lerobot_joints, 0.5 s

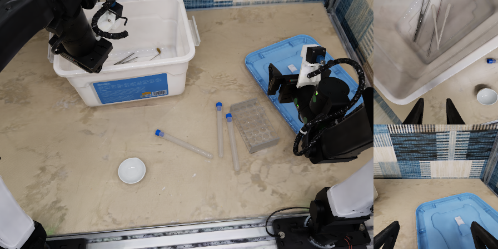R joints -2 88 12 70 -4 2, 368 -305 126, 99 4 -12, 3 -100 -3, 94. L joints -26 102 105 -79 -9 11, 347 159 209, 26 3 -96, -57 -80 -18, 29. Camera -119 -1 714, 51 -5 -86, -9 -100 0
{"right_j1.pos": -1.9, "right_j2.pos": 88.0, "right_j3.pos": 11.7, "right_j4.pos": 70.5, "right_j5.pos": -4.0, "right_j6.pos": 1.5, "right_grip.pos": 100, "left_j1.pos": -26.3, "left_j2.pos": 101.9, "left_j3.pos": 104.9, "left_j4.pos": -78.9, "left_j5.pos": -9.0, "left_j6.pos": 10.6, "left_grip.pos": 31}

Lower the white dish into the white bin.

{"right_j1.pos": -1.9, "right_j2.pos": 88.0, "right_j3.pos": 11.7, "right_j4.pos": 70.5, "right_j5.pos": -4.0, "right_j6.pos": 1.5, "right_grip.pos": 100, "left_j1.pos": -27.1, "left_j2.pos": 90.3, "left_j3.pos": 87.7, "left_j4.pos": -72.8, "left_j5.pos": -0.8, "left_j6.pos": -7.3, "left_grip.pos": 32}
